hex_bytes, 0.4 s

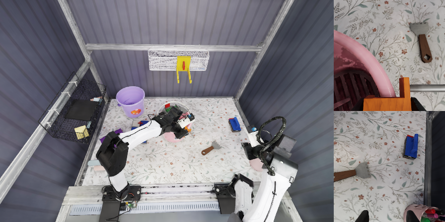R 406 623 314, 3 69 72, 95 -25 20, 41. L 113 705 440, 61 74 28, 42 -1 -91, 49. Camera 878, 1 76 64, 100 -1 0

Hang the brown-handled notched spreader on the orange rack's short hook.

82F7A184E86B7C66DC7438367E672481C820817762
